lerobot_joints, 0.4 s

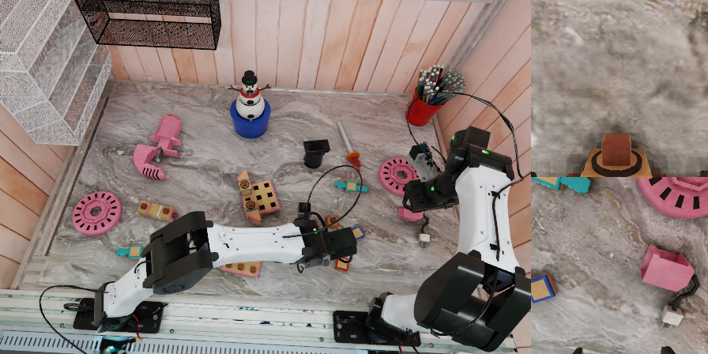R joints -21 82 72 -70 -7 -32, 265 -386 155, 20 5 -98, 20 -98 -1, 43. L joints -74 130 102 -55 -20 -72, 180 -123 21, 35 0 -94, -1 -100 0, 88. Camera -91 -30 853, 50 1 -86, 4 -100 2
{"right_j1.pos": -21.0, "right_j2.pos": 81.6, "right_j3.pos": 71.5, "right_j4.pos": -69.7, "right_j5.pos": -6.7, "right_j6.pos": -32.1, "right_grip.pos": 47, "left_j1.pos": -73.8, "left_j2.pos": 130.0, "left_j3.pos": 102.0, "left_j4.pos": -55.4, "left_j5.pos": -19.6, "left_j6.pos": -72.3, "left_grip.pos": 96}

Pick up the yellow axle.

{"right_j1.pos": -21.0, "right_j2.pos": 81.6, "right_j3.pos": 71.5, "right_j4.pos": -69.7, "right_j5.pos": -6.7, "right_j6.pos": -32.1, "right_grip.pos": 47, "left_j1.pos": -73.8, "left_j2.pos": 129.9, "left_j3.pos": 101.6, "left_j4.pos": -55.2, "left_j5.pos": -19.6, "left_j6.pos": -72.0, "left_grip.pos": 45}
